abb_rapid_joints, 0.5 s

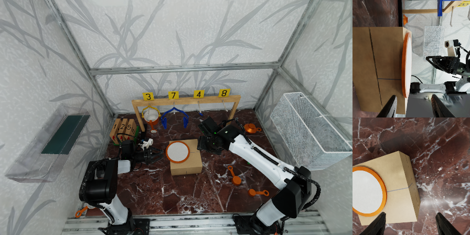R joints 37 96 90 -63 5 50, 315 -90 185, 32 13 -94, -20 -96 -21, 63. L joints 3 102 38 29 81 -55, 323 153 119, 16 -98 -8, 3 -8 100, 47. Camera -54 50 869, 65 1 -76, -2 -100 -3
T_ROB_R: MoveAbsJ [36.5,96.0,89.9,-63.4,4.9,49.6], vmax, fine, tool0;
T_ROB_R: g_MoveTo 63.3;
T_ROB_L: MoveAbsJ [3.3,102.3,37.5,29.0,81.3,-55.4], vmax, fine, tool0;
T_ROB_L: g_MoveTo 46.5;

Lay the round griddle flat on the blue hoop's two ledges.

T_ROB_R: g_MoveTo 64.0;
T_ROB_L: MoveAbsJ [-1.6,105.8,35.5,47.5,75.8,-68.1], vmax, fine, tool0;
T_ROB_L: g_MoveTo 47.6;
